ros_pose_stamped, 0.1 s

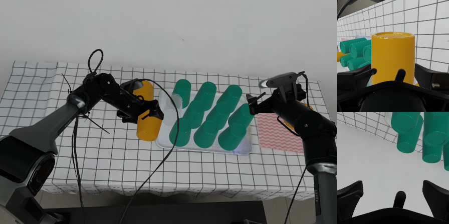R 384 -314 271, 78 8 -63, -29 93 -24, 99. L 331 33 148, -1 -60 -80, 1 80 -60, 82. Camera 5 10 838, 45 -5 -89, 4 -100 8
right_pose: {position: {x: 0.3839, y: -0.3139, z: 0.2707}, orientation: {x: -0.183, y: 0.883, z: -0.045, w: 0.430}}
right_gripper: {position: 0.0993}
left_pose: {position: {x: 0.3310, y: 0.0330, z: 0.1476}, orientation: {x: -0.007, y: -0.949, z: 0.316, w: 0.000}}
left_gripper: {position: 0.0825}

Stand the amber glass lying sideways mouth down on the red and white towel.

right_pose: {position: {x: 0.3676, y: -0.2703, z: 0.2814}, orientation: {x: -0.248, y: 0.860, z: -0.024, w: 0.445}}
right_gripper: {position: 0.0998}
left_pose: {position: {x: 0.3341, y: 0.0306, z: 0.1572}, orientation: {x: 0.047, y: -0.937, z: 0.345, w: 0.019}}
left_gripper: {position: 0.0412}
